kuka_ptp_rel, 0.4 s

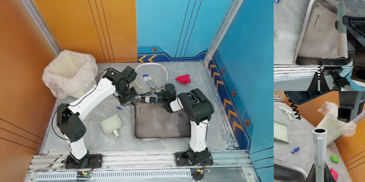R joints 19 117 46 67 -65 -46, 345 -22 135, 10 99 -4, 75 -4 66, 14. L joints -40 106 101 -74 18 -65, 264 17 195, -5 -36 -93, 41 -86 31, 5. Camera -120 -8 912, 55 1 -84, -2 -100 -2

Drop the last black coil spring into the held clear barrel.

R: PTP_REL {A1 -0.04, A2 0.16, A3 0.02, A4 0.52, A5 -0.07, A6 0.35}
R: GRIP(0.0)
L: PTP_REL {A1 1.72, A2 2.30, A3 6.96, A4 -4.21, A5 5.98, A6 1.33}
L: GRIP(0.0)
